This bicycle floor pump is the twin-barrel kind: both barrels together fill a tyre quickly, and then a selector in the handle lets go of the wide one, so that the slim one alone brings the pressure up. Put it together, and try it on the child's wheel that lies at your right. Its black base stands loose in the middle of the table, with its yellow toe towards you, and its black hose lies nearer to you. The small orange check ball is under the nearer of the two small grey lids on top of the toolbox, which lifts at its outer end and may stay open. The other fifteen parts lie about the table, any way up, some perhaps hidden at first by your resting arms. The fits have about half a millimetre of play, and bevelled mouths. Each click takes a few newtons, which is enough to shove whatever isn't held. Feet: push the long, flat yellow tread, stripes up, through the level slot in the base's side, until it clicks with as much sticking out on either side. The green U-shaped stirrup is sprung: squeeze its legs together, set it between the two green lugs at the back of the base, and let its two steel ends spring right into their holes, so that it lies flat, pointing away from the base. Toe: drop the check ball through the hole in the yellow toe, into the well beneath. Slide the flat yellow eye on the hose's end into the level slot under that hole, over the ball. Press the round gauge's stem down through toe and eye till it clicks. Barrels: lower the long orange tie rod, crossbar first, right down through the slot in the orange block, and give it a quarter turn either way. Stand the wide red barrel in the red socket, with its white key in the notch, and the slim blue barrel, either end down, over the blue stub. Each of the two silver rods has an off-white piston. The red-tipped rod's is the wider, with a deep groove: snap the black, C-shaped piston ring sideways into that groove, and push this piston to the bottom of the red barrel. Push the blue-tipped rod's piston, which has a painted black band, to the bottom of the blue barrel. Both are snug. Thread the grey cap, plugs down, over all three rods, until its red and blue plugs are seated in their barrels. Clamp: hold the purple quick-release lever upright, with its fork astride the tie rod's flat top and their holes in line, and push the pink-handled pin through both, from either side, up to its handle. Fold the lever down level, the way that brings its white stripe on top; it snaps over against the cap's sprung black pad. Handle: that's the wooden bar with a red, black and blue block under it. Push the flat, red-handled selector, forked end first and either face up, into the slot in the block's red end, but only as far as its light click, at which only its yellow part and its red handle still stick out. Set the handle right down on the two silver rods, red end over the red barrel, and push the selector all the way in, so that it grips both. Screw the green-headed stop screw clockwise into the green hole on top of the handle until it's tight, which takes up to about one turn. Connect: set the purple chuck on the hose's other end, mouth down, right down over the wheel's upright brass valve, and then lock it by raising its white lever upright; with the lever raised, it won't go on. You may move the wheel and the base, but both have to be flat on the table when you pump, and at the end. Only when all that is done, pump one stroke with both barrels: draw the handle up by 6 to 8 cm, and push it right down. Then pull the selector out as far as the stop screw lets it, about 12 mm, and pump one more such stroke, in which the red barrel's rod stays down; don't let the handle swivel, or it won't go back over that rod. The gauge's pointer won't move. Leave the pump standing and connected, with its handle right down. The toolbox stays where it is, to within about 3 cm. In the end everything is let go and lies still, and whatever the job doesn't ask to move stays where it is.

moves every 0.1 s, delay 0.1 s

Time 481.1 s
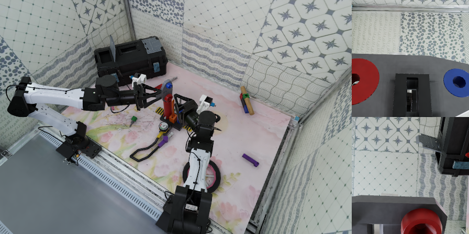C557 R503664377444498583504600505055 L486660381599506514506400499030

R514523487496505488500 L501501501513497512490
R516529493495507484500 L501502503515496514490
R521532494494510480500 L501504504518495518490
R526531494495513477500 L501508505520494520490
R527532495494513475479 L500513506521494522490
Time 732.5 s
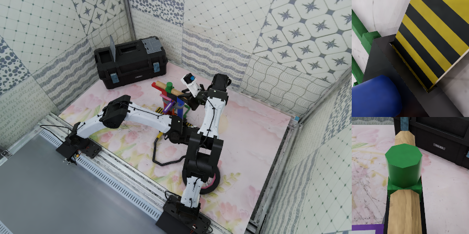C557 R506680399425542551556499583024 L502735392503570571498571430000

L482548482485499511500
L482548482485499511500
L482548482485499511500
L482548482485499511500
R499492500502499500490 L482548482485499511500
R497483500505498501490 L482548482485499511500
R496475500507497502490 L482548482485499511500
R495468500510496502490 L482548482485499511500
R494460500510496503490 L482548482485499511500
R494453499511496503490 L482548482485499511500
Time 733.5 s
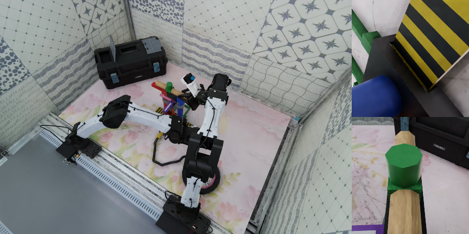C557 R506679398425542551556500583024 L502735392503570571498571430000

R494445500512496503490 L482548482485499511500
R494438500514495503490 L482548482485499511500
R493433500515495504490 L482548482485499511500
R493436499513495504490 L482548482485499511500
R493441498511494505490 L482548482485499511500
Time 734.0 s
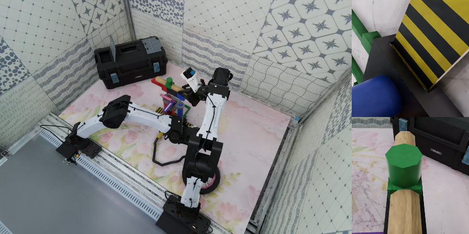C557 R506670398426543552557498582024 L502735392503570571498571430000

R493442498511494505490 L482548482485499511500
R493452497511495505490 L482548482485499511500
R492461497511495505490 L482548482485499511500
R493466497511495505490 L482548482485499511500
R493466497511494505490 L482548482485499511500
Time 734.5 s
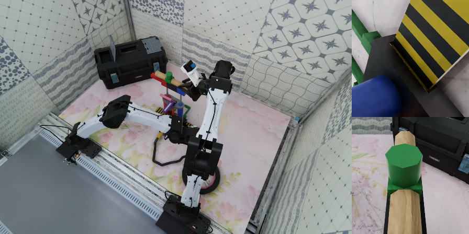C557 R506663399426543552557498582024 L502735392503570571498571430000

R493466497511494505490 L482548482485499511500
R493467498512495505490 L482548482485499511500
R493468499512495505490 L482548482485499511500
R493469499512495505490 L482548482485499511500
R493469499512495504490 L482548482485499511500
R495478500509496503490 L482548482485499511500
R497488500505497502490 L482548482485499511500
R499497501502499501490 L482548482485499511500
R500506502499500501490 L482548482485499511500
R501516502496501500490 L482548482485499511500
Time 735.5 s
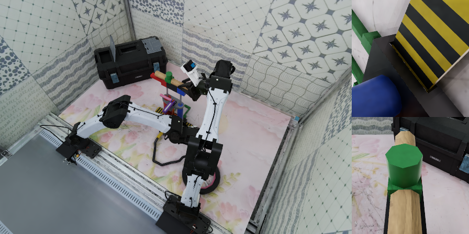C557 R506663398426544551557499582024 L502735392503570571498571430000

R502523503495501499490 L482548482485499511500
R503528503496501499490 L482548482485499511500
R503532503496502499490 L482548482485499511500
R503535503497501499490 L482548482485499511500
R503532502 L482548482485499511500
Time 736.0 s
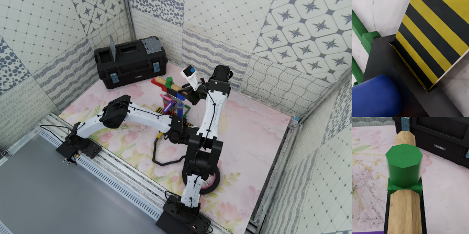C557 R506674398426547549557504582024 L502735392503570571498571430000

R503526501 L482548482485499511500
R504524500499502499490 L482548482485499511500
R504518499498503498490 L482548482485499511500
R506522498495504497490 L482548482485499511500
R506525497492504497490 L482548482485499511500
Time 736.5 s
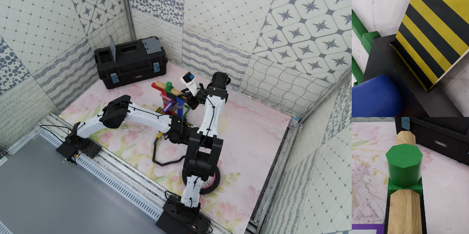C557 R505679399425544550556500583024 L502735392503570571498571430000

R507528497490504497490 L482548482485499511500
R506527497490504497490 L482548482485499511500
R506530496489505497490 L482548482485499511500
R507533496488505496490 L482548482485499511500
R507535496487505496490 L482548482485499511500
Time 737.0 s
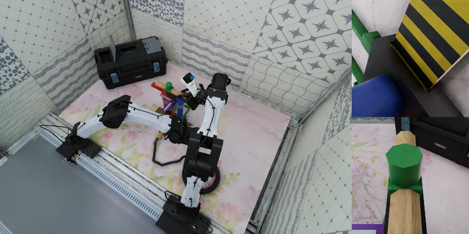C557 R505679399425542551556499583024 L502735392503570571498571430000

R508537496486506495490 L482548482485499511500
R508538496486505495490 L482548482485499511500
R508538496486506495490 L482548482485499511500
R508537496486506495490 L482548482485499511500
R508537496485506495490 L482548482485499511500
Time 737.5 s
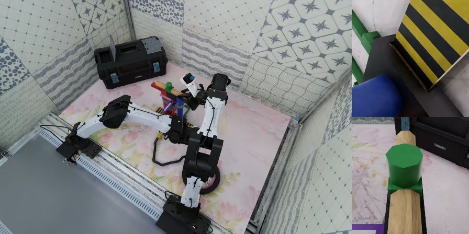C557 R505680399425542551556499583024 L502735392503570571498572430000

R508537496485505495490 L482548482485499511500
R508537496485505495490 L482548482485499511500
R508537496485506495490 L482548482485499511500
R508537496485506495490 L482548482485499511500
R508537496485506495490 L482548482485499511500
R508537496485505495490 L487534487489499508500
R508537496485505495490 L492521491493500505500
R508537496485506495490 L496508496497500502500
R508537496485506495490 L501496500501500500500
R508537496485506495490 L500484493
R508537496485505495490 L500472485
R508537496485505495490 L497461478498501499500
R508537496485506495490 L493456471497502498500
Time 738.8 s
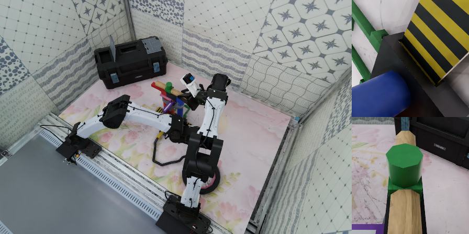C557 R505680399425542551556499583024 L503731391503570572498572430000

R508537496485506495490 L482462465492505497500
R508537496485506495490 L476460462487507493500
R508537496485505495490 L477463468486506490500
R508537496485505495490 L482465467483508487500
R508537496485506495490 L484473464481510487500
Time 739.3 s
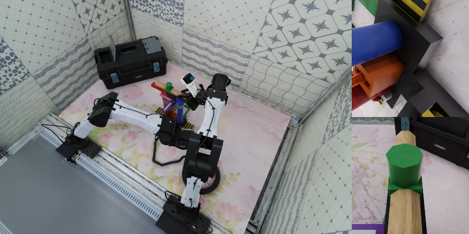C557 R505680399425542551556499583024 L494721381509575565493566425000

R508537496485506495490 L486481467483510490500
R508537496485506495490 L484477469481512489500
R508537496485505495490 L482472471479513487500
R508537496485505495490 L473466482478515486540
R508537496485506495490 L473457490477516484540
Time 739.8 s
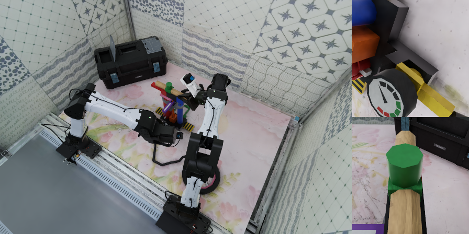C557 R505680399425542551556499583024 L481717373521585548486551415014

R508537496485506495490 L474453505477517484530
R508537496485506495490 L474454518478518485505
R508537496485505495490 L473455524479520486500
R508537496485505495490 L471457523480522487500
R508537496485506495490 L472457520481524487500
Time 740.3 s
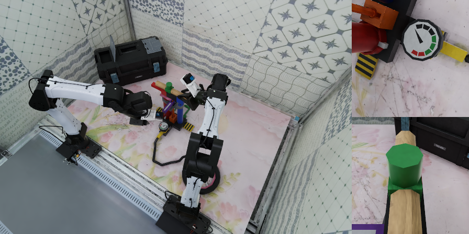C557 R505680399425542551556499583024 L467700386539589523483532407043

R508537496485506495490 L469458518482526487500
R508537496485506495490 L475464514482527488500
R508537496485505495490 L483463511483526486500
R508537496485505495490 L492464506485525485500
R508537496485506495490 L501471508485525484500
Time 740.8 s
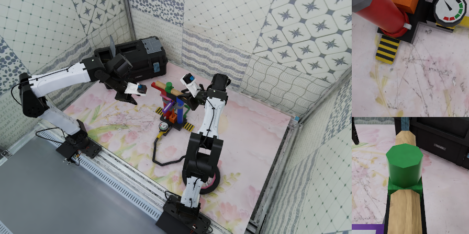C557 R505680399425542551556499583024 L456689404550587501472517406043

R508537496485506495490 L507477512484524483500
R508537496485506495490 L510480510486521483500
R508537496485505495490 L517481511486519482500
R508537496485505495490 L521480509488517481500
R508537496485506495490 L524481510488515481500
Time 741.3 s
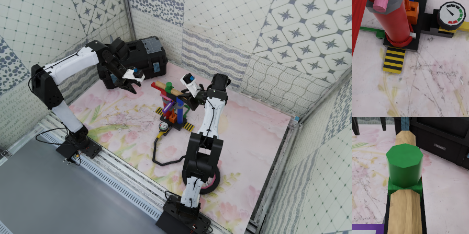C557 R505680399425542551556499583024 L458688416557579478458505410043

R508537496485506495490 L517482502491511484500
R508537496485506495490 L515481499492509486500
R508537496485505495490 L514479498493508486500
R508537496485505495490 L515480502493507486500
R508537496485505495490 L513484502492506488500
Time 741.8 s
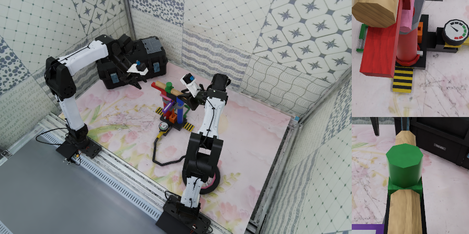C557 R505680399425542551556499583024 L463688422562572468451504413043

R508537496485506495490 L511484499493505489500
R508537496485506495490 L510482497493505489500
R508537496485506495490 L510481496494505489500
R508537496485505495490 L510481498494504490500
R508537496485505495490 L509483498494504490500
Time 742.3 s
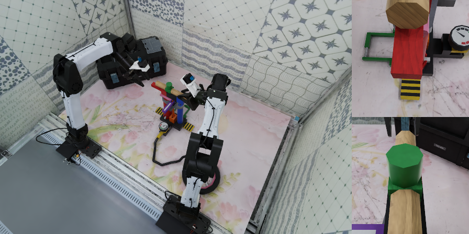C557 R505680399425542551556499583024 L465689426563568463448502415043

R508537496485505495490 L508483495494503491500
R508537496485506495490 L506483493495502492500
R508537496485506495490 L505482491495502492500
R508537496485506495490 L505482491496502492500
R508537496485505495490 L505482492496502492500
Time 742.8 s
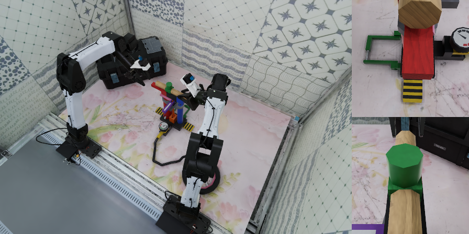C557 R505680399425542551556499583024 L466689427563567461447501415043

R508537496485505495490 L505482492496502492500
R508537496485505495490 L505482492496501492500
R508537496485506495490 L505483492496501492500
R508537496485506495490 L505483493496501493500
R508537496485506495490 L505483493496501493500
R508537496485505495490 L505483493496501493500
R508537496485505495490 L505483493496501493500
R508537496485505495490 L505483493496501493500
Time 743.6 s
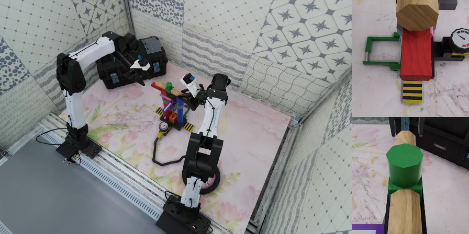C557 R505680399425542551556499583024 L466689426564566461447501415043

R508537496485506495490 L505485493496501493500
R508537496485506495490 L504489494497501495500
R508537496485506495490 L502492496498501496500
R508537496485505495490 L502494497499501497500
R508537496485505495490 L501495497
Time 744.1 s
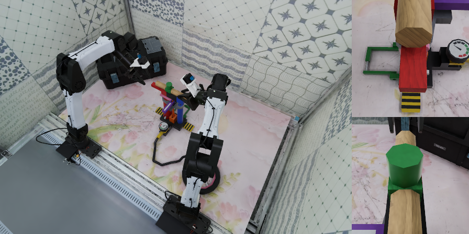C557 R505680399425542551556499583024 L467686425566563459446501416043

R508537496485505495490 L501496498
R508537496485506495490 L501496498
R508537496485506495490 L501496498
R508537496485506495490 L501496498
R508537496485505495490 L501496498
R508537496485505495490 L501497499
R508537496485505495490 L501497499
R508537496485506495490 L500498499
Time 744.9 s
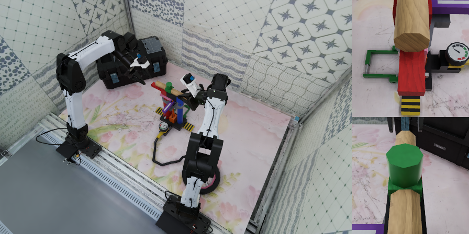C557 R505680399425542551556499583024 L467685425567561458446501416043

R508537496485506495490 L500498499
R508537496485506495490
R508537496485505495490 L507500494
R508537496485505495490 L513502490
R508537496485505495490 L513503491
R508537496485506495490 L514503489
R508537496485506495490 L513501491501500500500
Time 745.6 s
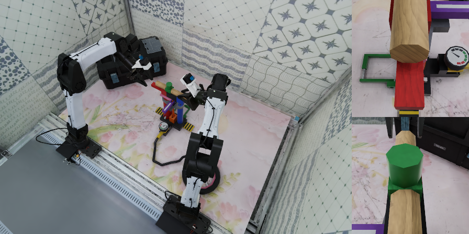C557 R505680399425542551556499583024 L470687423566561456445500417043

R508537496485506495490 L512500492
R508537496485505495490 L509499493
R508537496485505495490 L508500494
R508537496485505495490 L507501495
R508537496485506495490 L507501494
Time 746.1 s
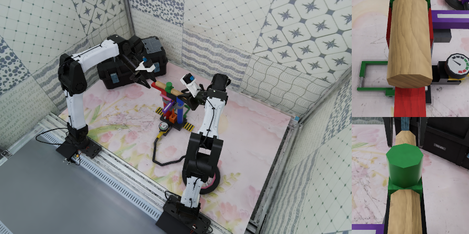C557 R505680399425542551556499583024 L474688421566561456444500417043

R508537496485506495490 L508500494
R508537496485506495490 L508500494
R508537496485505495490 L506498495
R508537496485505495490 L503499497
R508537496485505495490 L501498498
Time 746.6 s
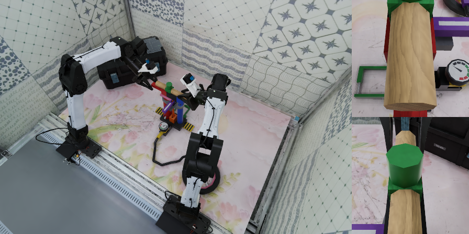C557 R505680399425542551556499583024 L477689419566560455444499417043

R508537496485506495490 L500497499503498500500
R508537496485506495490 L499498498
R508537496485506495490 L499497498
R508537496485505495490 L499496498
R508537496485505495490 L500496499503499500500
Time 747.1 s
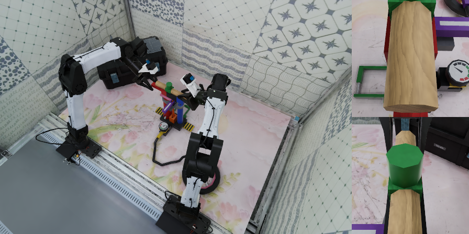C557 R505680399425542551556499583024 L477689419566560455445499417043

R508537496485505495490 L500496499
R508537496485506495490 L500496499
R508537496485506495490 L500496499
R508537496485506495490 L500496499
R508537496485505495490 L500496499
R508537496485505495490 L500497499
R508537496485505495490 L499498499
R508537496485506495490
R508537496485506495490 L499503500
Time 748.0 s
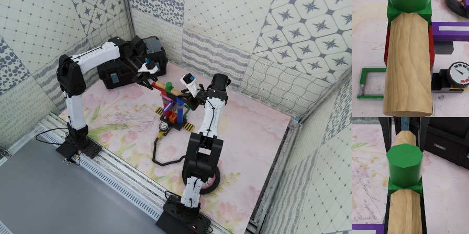C557 R505680399425542551556499583024 L477687418567560457445501417043

R508537496485506495490 L499504501
R508537496485505495490 L499504501
R508537496485505495490 L499504500
R508537496485505495490 L499504500
R508537496485506495490 L499504500
R508537496485506495490 L500503500
R508537496485506495490 L500503501
R508537496485505495490 L500502500
R508537496485505495490
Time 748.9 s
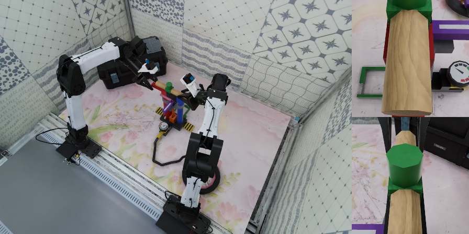C557 R505680399425542551556499583024 L477688418567561457445501416043

R508537496485505495490 L500501500500500501460
R508537496485506495490 L499502500500500501460
R508537496485506495490 L499501500500500501478
R508537496485506495490 L499501500500500501481
R508537496485506495490 L499501500500500501481
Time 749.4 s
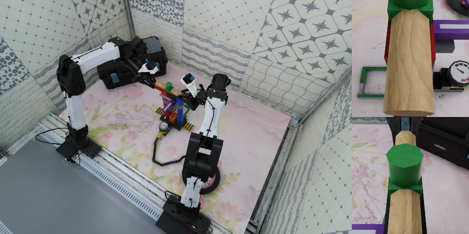C557 R505680399425542551555498583024 L477688419567561457445501416020

R508537496485506495490 L499501500500500501481
R508537496485506495490
R508537496485506495490
R508537496485506495490
R508537496485506495490
R510538496485506495490 L496503504501499502490
R512538496485507495490 L494504506501498503490
R513538496484507495490 L493504508502498503490
R514539496484507494490 L492505508502498503490
R514539495484508494490 L489505510502498503490
R513539495484507494490 L489505509502498503490
R512539495484507494490 L488505511502498504490
R512539495484507494490 L487506512502498504490
R512539495484507494490 L487506511501498504490
R512539495484507494490 L489506510501498504490
R512540495484507494490 L491506509501498503490
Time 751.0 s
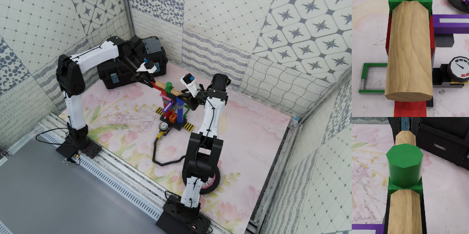C557 R505680399425542551555498583024 L475687420567561458445502416020

R512539495484507494490 L492506508501498503490
R512539495484507494490 L493506508501498503490
R512539495484507494490 L493506508501498503490
R512539495484507494490 L493506508501498503490
R512539495484507494490 L493506508501498503490
R512539495484507494490 L493506508501498503490
R512540495484507494490 L493506507501498503490
R512540495484507494490 L495506506501498503490
R513540495483508495490 L496505505501499503490
